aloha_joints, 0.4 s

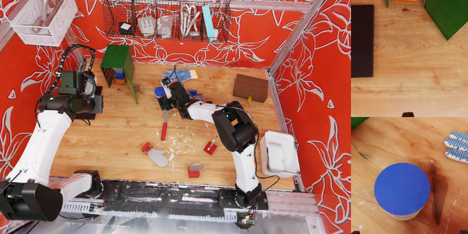R joints 38 124 79 9 2 1, 459 47 68, 66 47 -59, 59 -81 2, 83. L joints 1 64 62 -52 1 0, 295 310 217, 58 1 -82, 2 -100 0, 0. Camera -118 -13 857, 50 1 -86, 6 -100 2
[0.022, 1.125, 1.087, -0.915, 0.013, 0.003, 0.00, 0.657, 2.173, 1.375, 0.165, 0.042, 0.010, 0.91]

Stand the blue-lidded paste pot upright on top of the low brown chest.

[0.022, 1.125, 1.087, -0.915, 0.013, 0.003, 0.00, 0.659, 2.171, 1.380, 0.199, 0.006, -0.004, 0.92]
